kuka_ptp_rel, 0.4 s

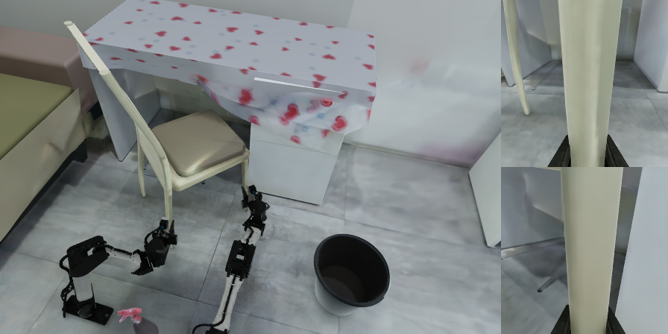R joints -2 153 119 44 -42 2, 692 -189 184, 76 64 13, 64 -77 7, 24. L joints -47 102 43 58 -58 3, 387 70 199, 98 19 0, 19 -98 -6, 26. Camera -325 -431 1453, 67 15 -73, 27 -96 5

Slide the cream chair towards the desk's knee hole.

R: PTP_REL {A1 0.01, A2 2.56, A3 5.40, A4 -2.58, A5 -0.69, A6 0.23}
R: GRIP(0.0)
L: PTP_REL {A1 0.00, A2 1.28, A3 1.33, A4 0.53, A5 -0.77, A6 0.39}
L: GRIP(0.0)
